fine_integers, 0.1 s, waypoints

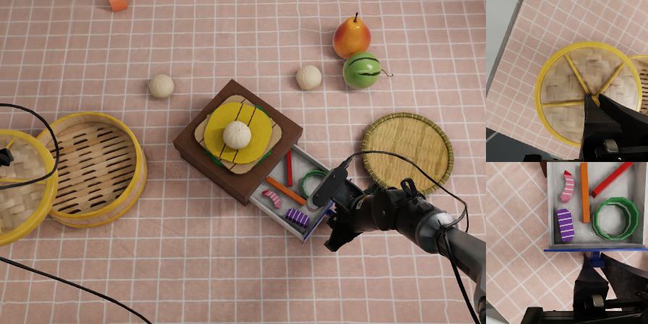R 266 -164 28, 21 23 -95, 74 -67 0, 24. L 340 451 142, 27 12 -95, 41 -91 0, 15. Camera 16 7 941, 38 0 -93, -5 -100 -2
26554,-16444,2835,-27246,-12175,-4370,2398,33992,45084,14233,-29829,-6329,-4541,1542

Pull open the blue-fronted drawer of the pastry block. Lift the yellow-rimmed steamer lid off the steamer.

26450,-16775,3037,-27221,-12217,-4213,1845,32393,50247,14651,-29276,-7500,-4905,990
